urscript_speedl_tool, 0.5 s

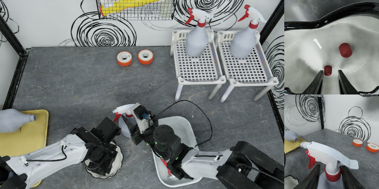R -39 690 319, -67 15 72, 73 1 68, 43. L -112 818 180, 19 98 -5, 33 -2 94, 30. Camera 845, 0 87 50, 100 0 0

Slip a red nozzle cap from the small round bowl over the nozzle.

speedl(in_tool([-0.002, 0.000, 0.000, 0.00, -0.01, 0.00]), a=5) # right
rq_move(194) # right
speedl(in_tool([0.000, 0.000, 0.001, 0.01, 0.00, 0.00]), a=5) # left
rq_move(236) # left
